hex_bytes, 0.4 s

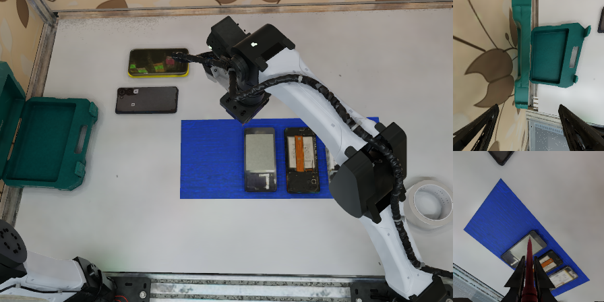R -6 721 375, -12 99 9, 68 1 73, 14. L -521 599 291, -27 94 18, 96 28 -4, 94. Camera 847, -6 93 37, 100 6 0

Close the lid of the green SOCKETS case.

7F08037FE80A7F980EFFF8037FF80180F80C7FF00D
